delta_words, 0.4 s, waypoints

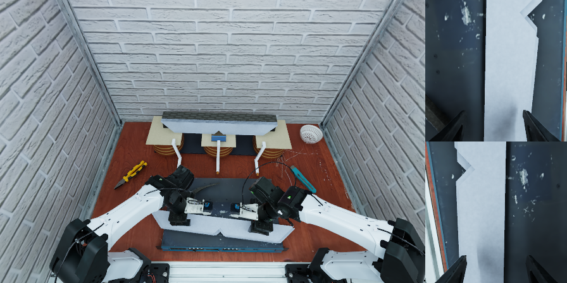R 149 791 274, -34 94 7, 11 -4 99, 67. L -78 797 296, 30 96 1, -9 3 -100, 66. Camera 890, 1 78 63, 100 -1 0

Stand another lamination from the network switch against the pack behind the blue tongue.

R right 2 down 18 near 14 tipnear 2 tipleft 1 close 1 L right 8 down 11 near 12 tipnear 1 cw 1 tipright 3 close 1
